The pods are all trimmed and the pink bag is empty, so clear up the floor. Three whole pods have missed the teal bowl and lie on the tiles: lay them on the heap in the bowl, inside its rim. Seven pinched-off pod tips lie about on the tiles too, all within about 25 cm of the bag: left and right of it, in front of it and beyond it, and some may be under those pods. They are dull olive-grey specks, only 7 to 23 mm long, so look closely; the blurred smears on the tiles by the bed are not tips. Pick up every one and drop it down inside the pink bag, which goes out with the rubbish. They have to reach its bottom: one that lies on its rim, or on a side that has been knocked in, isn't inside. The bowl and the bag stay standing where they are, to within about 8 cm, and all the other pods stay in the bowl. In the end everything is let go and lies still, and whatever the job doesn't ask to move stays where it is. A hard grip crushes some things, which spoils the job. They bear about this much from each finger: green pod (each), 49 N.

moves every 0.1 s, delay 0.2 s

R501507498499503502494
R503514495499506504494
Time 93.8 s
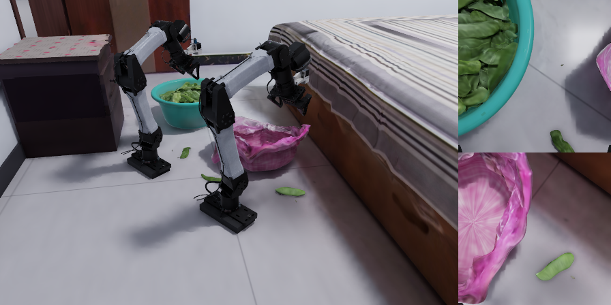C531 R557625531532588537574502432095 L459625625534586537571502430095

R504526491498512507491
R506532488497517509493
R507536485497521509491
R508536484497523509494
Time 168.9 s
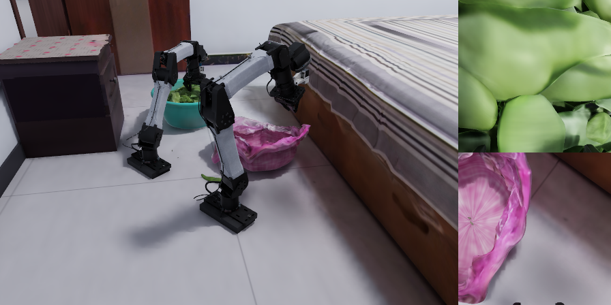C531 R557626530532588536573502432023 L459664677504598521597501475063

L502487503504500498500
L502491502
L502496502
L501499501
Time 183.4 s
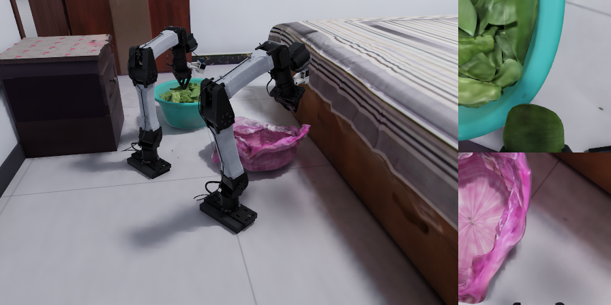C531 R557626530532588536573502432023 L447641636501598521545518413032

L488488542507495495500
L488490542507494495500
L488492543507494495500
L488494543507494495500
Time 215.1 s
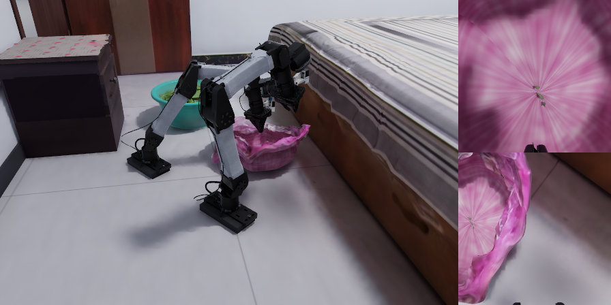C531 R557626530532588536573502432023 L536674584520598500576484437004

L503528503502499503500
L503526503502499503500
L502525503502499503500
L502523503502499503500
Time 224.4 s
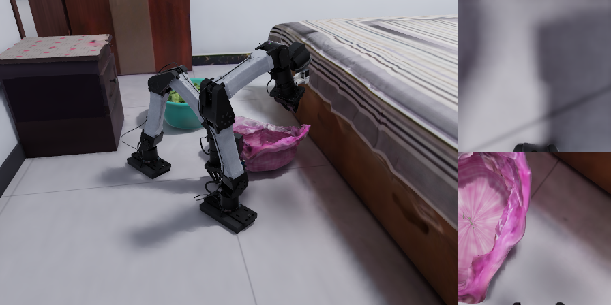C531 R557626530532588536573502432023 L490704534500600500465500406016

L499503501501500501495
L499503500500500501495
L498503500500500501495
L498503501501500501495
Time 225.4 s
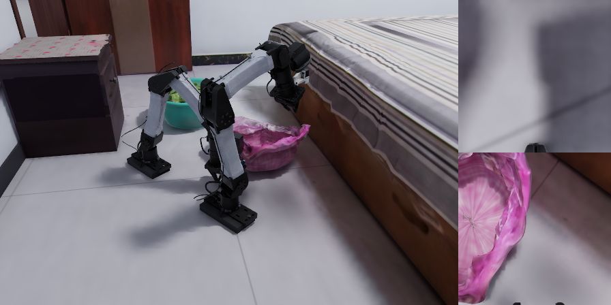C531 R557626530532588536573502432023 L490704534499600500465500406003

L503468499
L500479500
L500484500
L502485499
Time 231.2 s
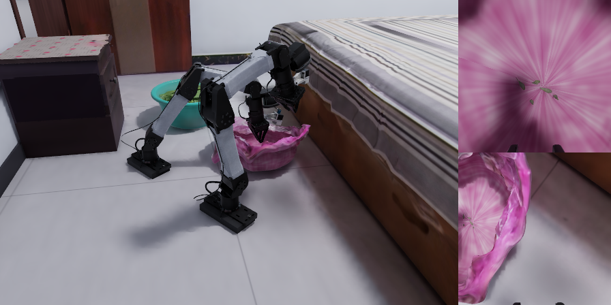C531 R557626530532588536573502432023 L534682580515599502535496406023

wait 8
L498488501501500497500
L496477503502499495500
L489458507503499491500
L484440511505498487500
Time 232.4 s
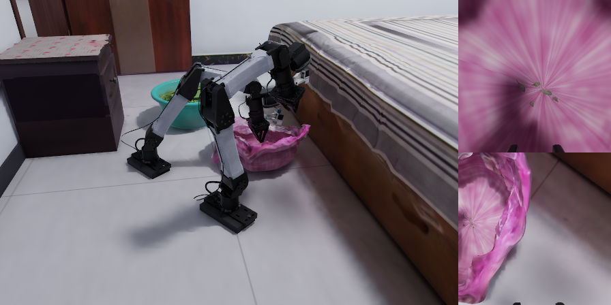C531 R557626530532588536573502432023 L535682580516599502535496406023

L471431520506497485500
L461432526507497484500
L457450527507497488500
L461465526507498490500
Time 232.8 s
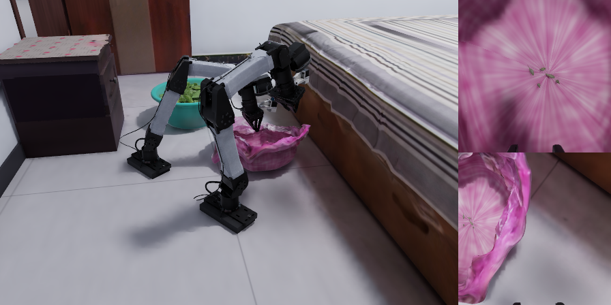C531 R557626530532588536573502432023 L528668583525597504537494407023

L466479523507500492500
L467486522506500493500
L466488522506500493500
L466487523507500492500
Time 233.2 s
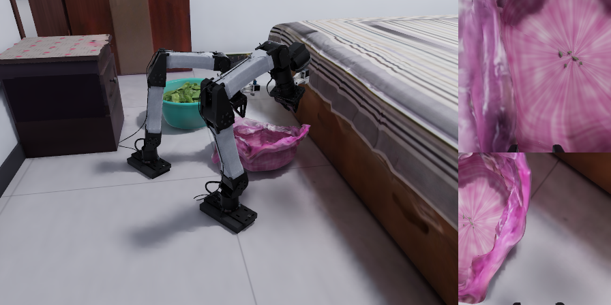C531 R557626530532588536573502432023 L513657590533594510541495409023

L466489522507500491500
L467492521507500491500
L467496521507500490500
L468498520507501490500
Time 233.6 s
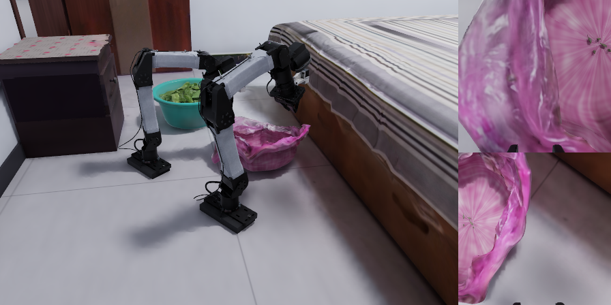C531 R557626530532588536573502432023 L500656597536592515545497411023

L470501520508501490500
L472503519508501489500
L475509519509501489500
L477513519509501489500
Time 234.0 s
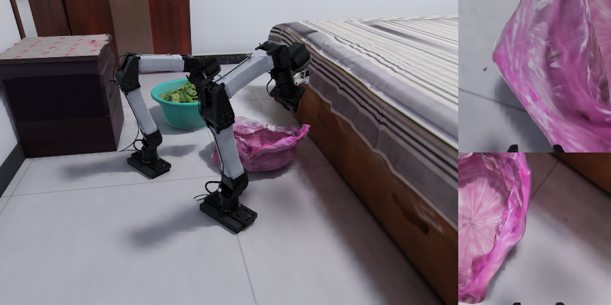C531 R557626530532588536573502432023 L486658604540589522549499413023

L484518519509501489500
L489522519509502489500
L497526519509502489500
L503527519510503489500
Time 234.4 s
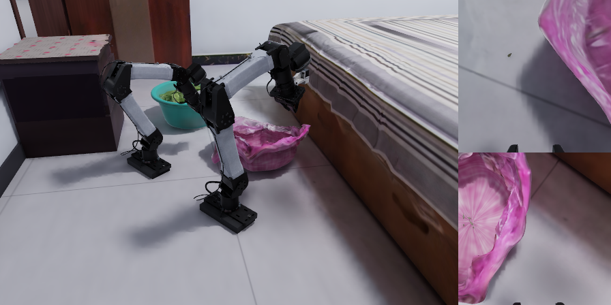C531 R557626530532588536573502432023 L474666609543586528554500416023

L511526520510503489500
L515525523510503489500
L522525525509503489500
L525525526509503490500
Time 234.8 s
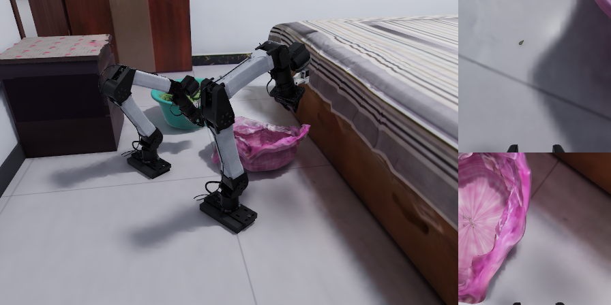C531 R557626530532588536573502432023 L470680612546584530555500417023

L531520527508503490500
L534512529508503489500
L531503526508502489500
L528498523508502490500
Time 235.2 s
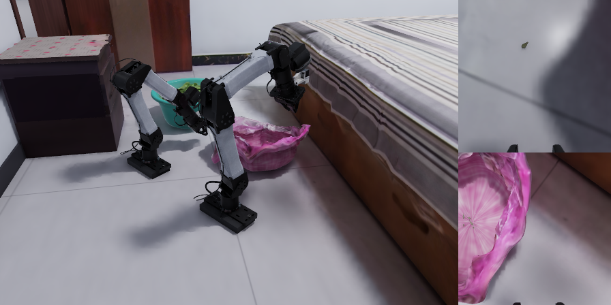C531 R557626530532588536573502432023 L474693617548583530555499416023

L526494522508502491500
L525494519506502492500
L524493518506501492500
L522491516505501492500
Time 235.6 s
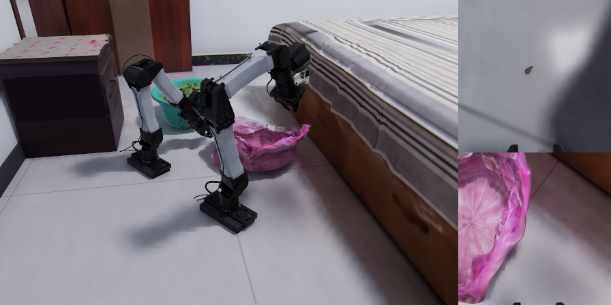C531 R557626530532588536573502432023 L479698622550580532554499416023

L520491513505501493500
L517491511504502494500
L517491510504502494500
L516493510504502494500
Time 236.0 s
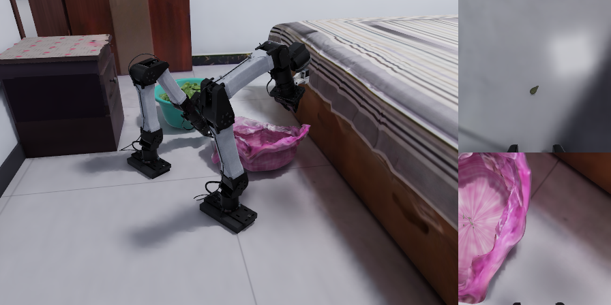C531 R557626530532588536573502432023 L482700625552579533555499416024

L517494509504502495500
L515493508504502495500
L513491508504501495500
L512489507504501495500
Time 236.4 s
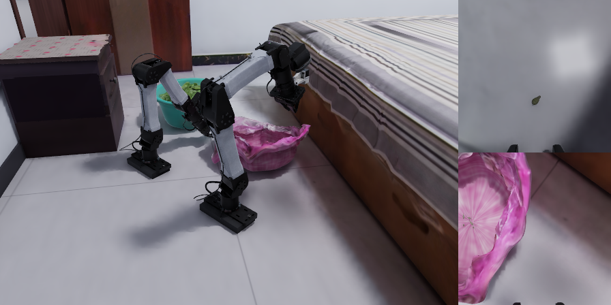C531 R557626530532588536573502432023 L483701627552579533555499416024

L511490506503501495500
L511490506503501496500
L510491506503502496500
L509492504503502496500
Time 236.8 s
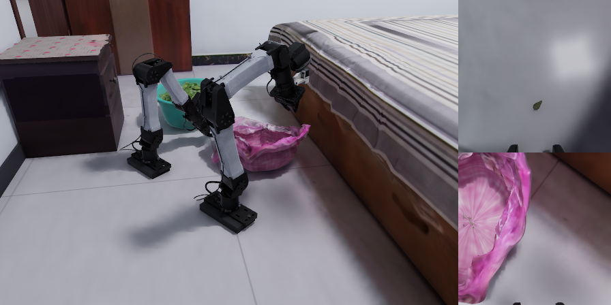C531 R557626530532588536573502432023 L484701627553578534555499416024

L506495501502502497500
L503498500
hold
hold
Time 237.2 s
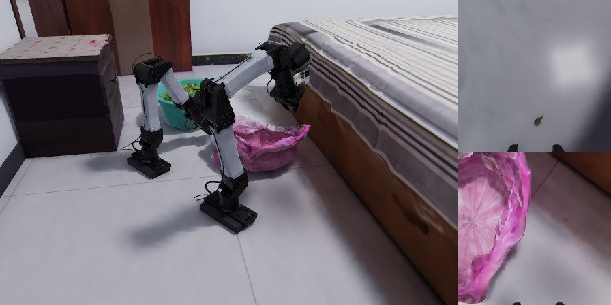C531 R557626530532588536573502432023 L486698629556575535554499416024

L499502499
L499502499
L499502499
L499501499
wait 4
L505506502
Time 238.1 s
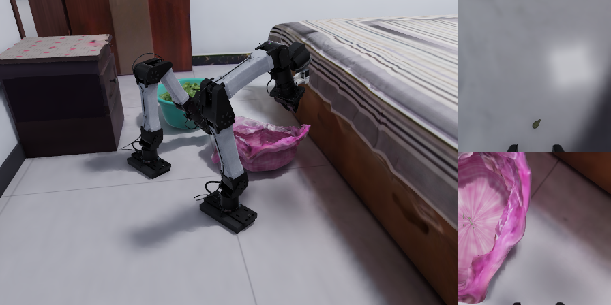C531 R557626530532588536573502432023 L487698629557575535554499416024

L512511506
L513512507
L511506509
L508498510503497498500
L504499508502497499500
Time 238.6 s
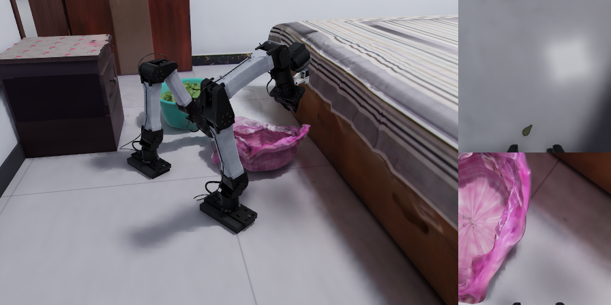C531 R557626530532588536573502432023 L489703628556577532552498414024

L503500508502497499500
L502502507501497499500
L501504506
L499505505
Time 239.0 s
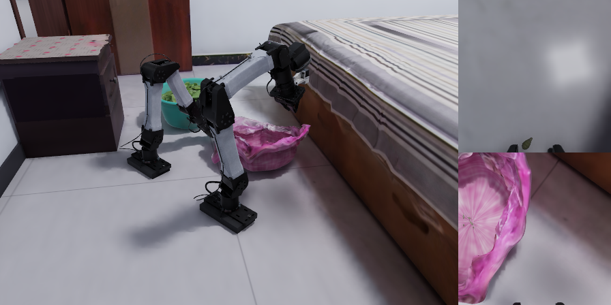C531 R557626530532588536573502432023 L490703629557575533552499414024

L498505503499497501500
L497505502499497502500
L496505501499497502495
L496506502498497502495
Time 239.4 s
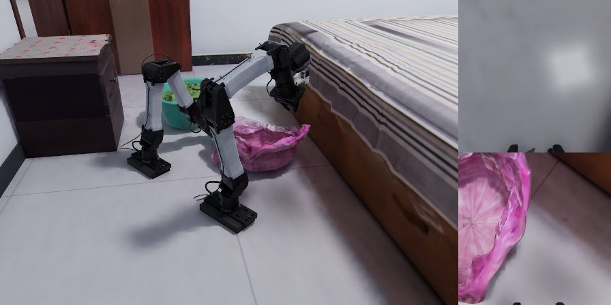C531 R557626530532588536573502432023 L491703630558574535552500414024

L496506502498497502495
L496506501498498502495
L496506499498498502495
L496506498498499502495
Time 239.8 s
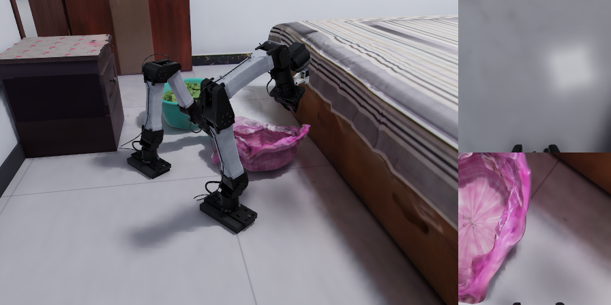C531 R557626530532588536573502432023 L492703631558574535552500415017

L496506497498499502495
L496505497498500502495
L496505496498500502495
L496505496498500502495
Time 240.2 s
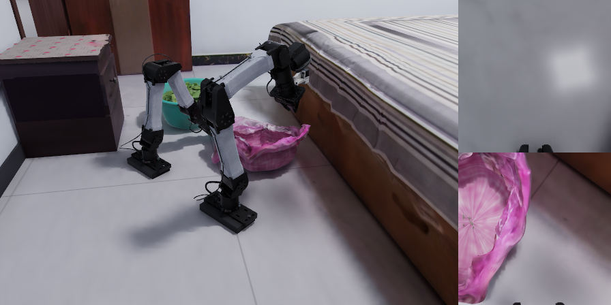C531 R557626530532588536573502432023 L492703631557573536554500416009

L496505496
L496505496
L494499495
L493492494499501502509
L487479490
L483467488
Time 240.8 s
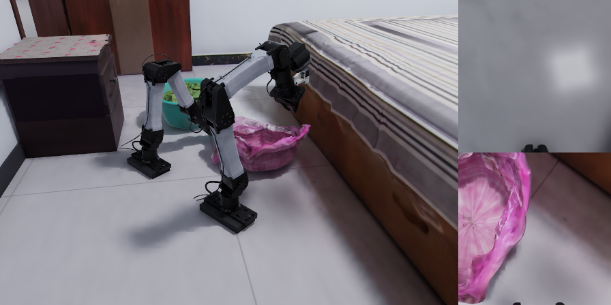C531 R557626530532588536573502432023 L491703631557574536554499416005

L488469493
L499472503504501496500
L504481507505501495500
L507483508505501495500
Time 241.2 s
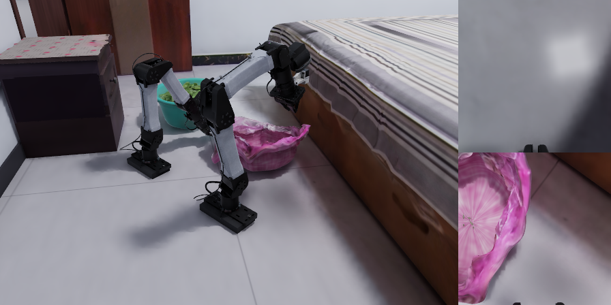C531 R557626530532588536573502432023 L486700626552579532554498416005

L509480511507501493500
L511479512507501493500
L511479512508501492500
L511481510507501493500
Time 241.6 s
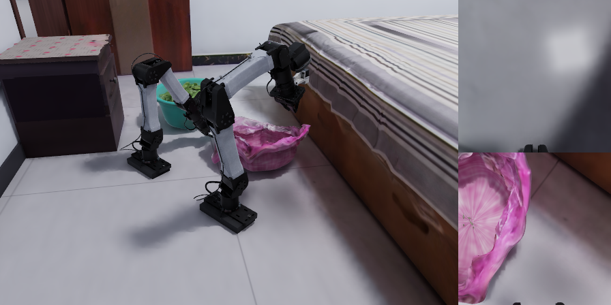C531 R557626530532588536573502432023 L484700625551581530554497416005

L510484508506501494500
L506491505503501497500
L503496502
L502499501
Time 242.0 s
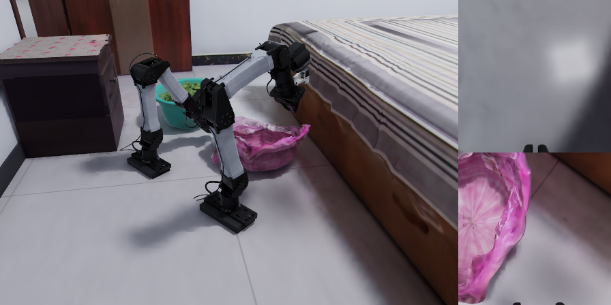C531 R557626530532588536573502432023 L486696627555576534554499416005

L501499501
hold
hold
hold
hold
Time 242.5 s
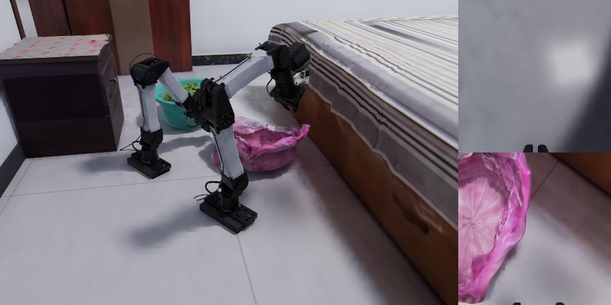C531 R557626530532588536573502432023 L487695628556575535553500415005

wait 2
L491497493
L483493488500500503500
L471481478500499504500
L460475470499499506500
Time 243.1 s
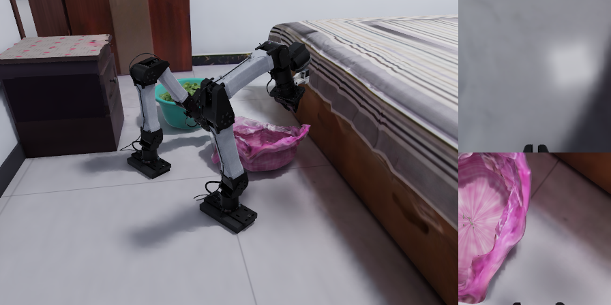C531 R557626530532588536573502432023 L487694628556575535553500415005

L464464470497498506500
L472457473495497506500
L490454475491497507500
L505450477490497507500
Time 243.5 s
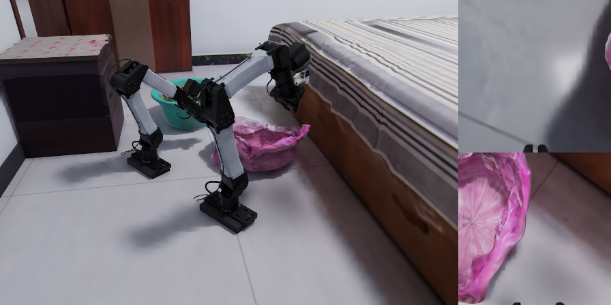C531 R557626530532588536573502432023 L480678622559571540553503415005

L523460473487499508500
L533473471485499509500
L534495473485498510500
L530506477486497510500
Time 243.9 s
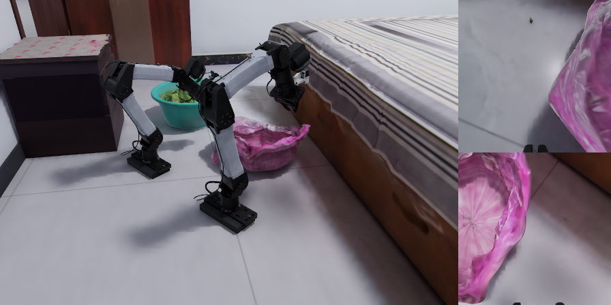C531 R557626530532588536573502432023 L487655617561571536551500414005

L527511480489495509500
L529509483491496508500
L532509483493496507500
L533509483494496506500
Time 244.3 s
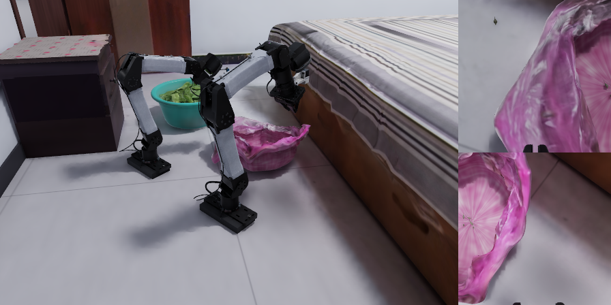C531 R557626530532588536573502432023 L501653610558578525549492413005

L533512483495496505500
L533514483495496505500
L534516483496496505500
L535517483496496505500
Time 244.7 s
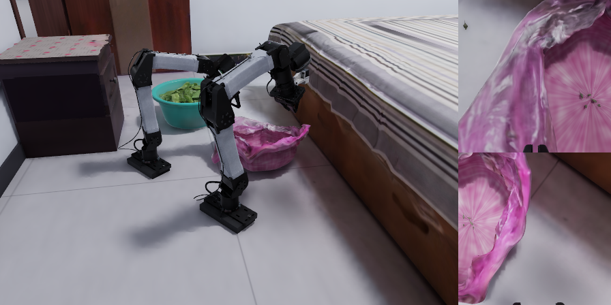C531 R557626530532588536573502432023 L514654603556580520548488413005

L534519482496496504500
L532521482497496504500
L531523482497496504500
L533524482497496503500
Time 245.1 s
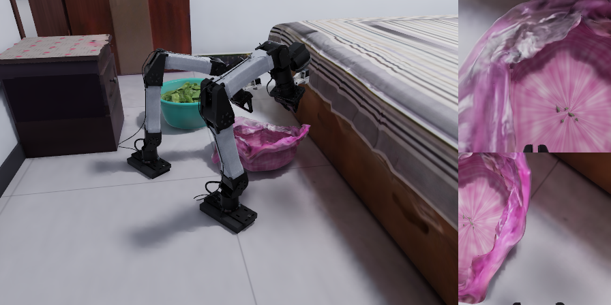C531 R557626530532588536573502432023 L527657597555582516548485413005

L533526482497496502500
L532529481497496502500
L530532481497496502500
L530534481497496501500
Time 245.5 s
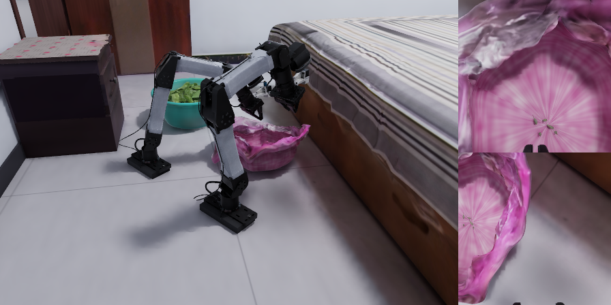C531 R557626530532588536573502432023 L537663591553584512548482414005

L524538482497496501500
L518539484496496501500
L512532489497497501500
L504531491497497502500
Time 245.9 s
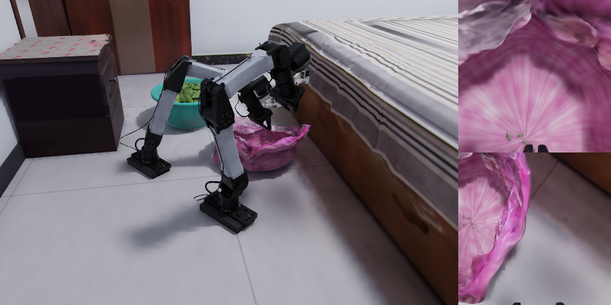C531 R557626530532588536573502432023 L546672584552585509549479415005

L498532491497497503500
L495535490497498505500
L494535490497498505500
L494533491497499505500
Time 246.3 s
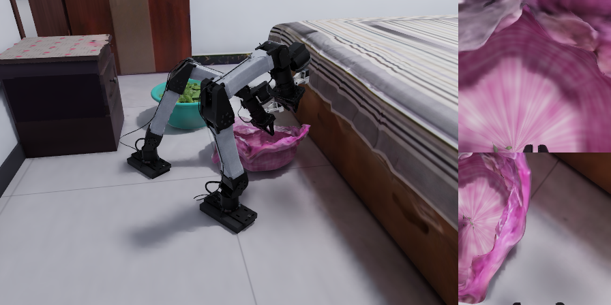C531 R557626530532588536573502432023 L548677582553584508550476417005

L494528492497499505500
L494526493498499505500
L493526493498499505500
L492528493498499505500
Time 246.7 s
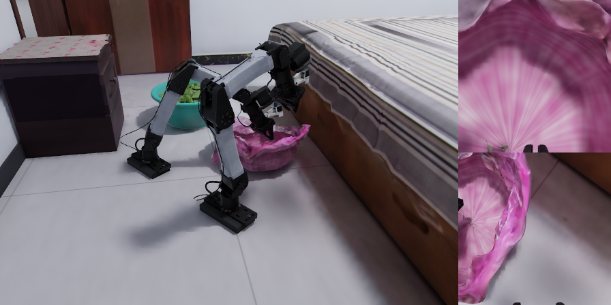C531 R557626530532588536573502432023 L548681581552585506551475418005

L492527493498499505500
L493526494499499505520
L494525495499499505520
L494524495499499505511
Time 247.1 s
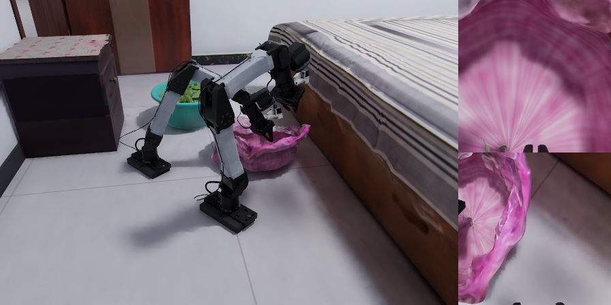C531 R557626530532588536573502432023 L547683580552585505551474418009

L493524495500499505500
L492522495500499505500
L492521495500499505500
L493520496500499505500
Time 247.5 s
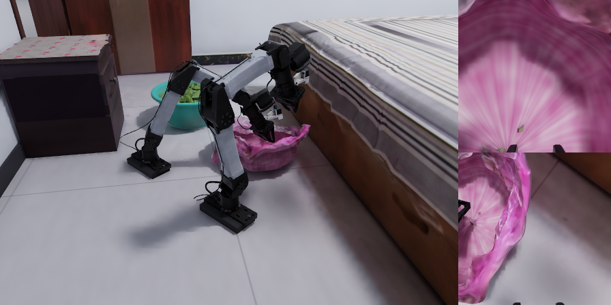C531 R557626530532588536573502432023 L548684580553585505551473418024

L493519496500499505500
L493518497500499505500
L495512498500499503500
L497505501
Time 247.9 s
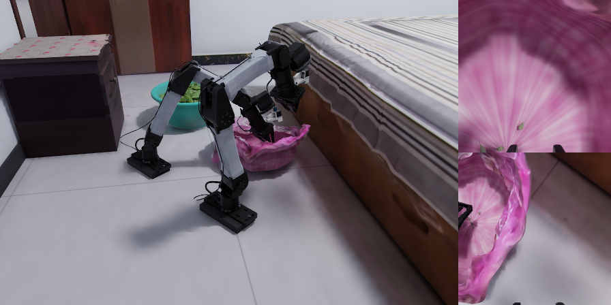C531 R557626530532588536573502432023 L547687579551586504552474418024

L499500502
L501498502
L501498502
L500498501
